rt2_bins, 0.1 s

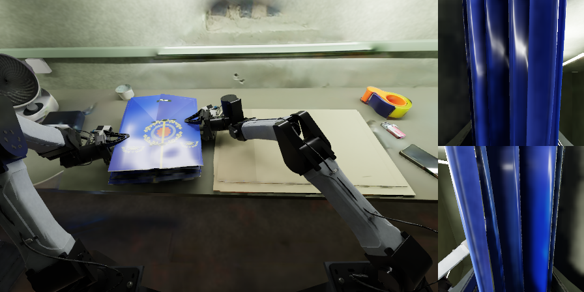R 498 142 52, 6 99 -15, -2 -15 -99, 61. L 404 349 74, 46 -88 -13, 3 -14 99, 60. Camera -50 10 554, 66 3 -75, -1 -100 -5

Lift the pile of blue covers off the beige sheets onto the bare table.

0 128 128 127 128 128 128 97 128 128 127 129 128 128 96
